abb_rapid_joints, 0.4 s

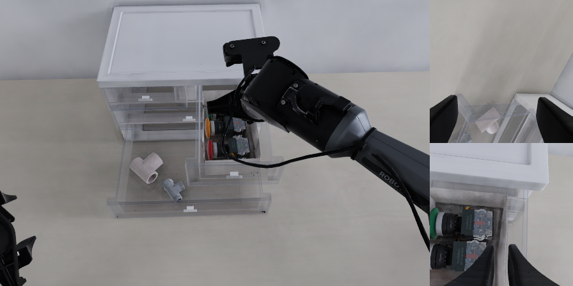R joints 37 105 -97 -29 62 47, 396 -48 250, 60 -3 -80, 6 -99 9, 10. L joints 20 46 -29 -14 42 -81, 208 348 190, 60 9 -79, 72 36 59, 67. Camera 12 32 697, 56 -1 -83, -2 -100 0
T_ROB_R: MoveAbsJ [36.5,105.2,-97.0,-29.5,61.8,47.2], vmax, fine, tool0;
T_ROB_R: g_MoveTo 10.4;
T_ROB_L: MoveAbsJ [20.4,46.0,-28.9,-14.5,42.2,-81.1], vmax, fine, tool0;
T_ROB_L: g_MoveTo 66.6;

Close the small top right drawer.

T_ROB_R: MoveAbsJ [40.3,95.5,-85.4,-30.6,57.2,47.5], vmax, fine, tool0;
T_ROB_R: g_MoveTo 11.1;
T_ROB_L: g_MoveTo 66.9;
